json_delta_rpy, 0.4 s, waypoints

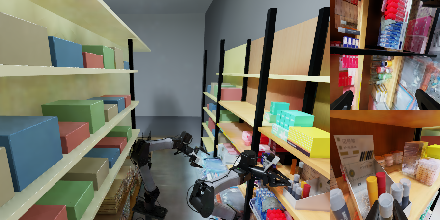R 33 -457 84, -36 -93 3, -93 36 0, 20. L 224 -53 15, 7 -90 -43, -31 39 -87, 92. Camera -841 -213 574, 91 37 -21, 38 -93 0

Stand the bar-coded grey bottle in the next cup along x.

{"right": {"position": {"x": -0.8, "y": -1.4, "z": -0.9}, "rotation": {"roll": 2.9, "pitch": -1.1, "yaw": 1.0}, "grip": 0.00}, "left": {"position": {"x": -0.3, "y": -0.1, "z": 0.0}}}
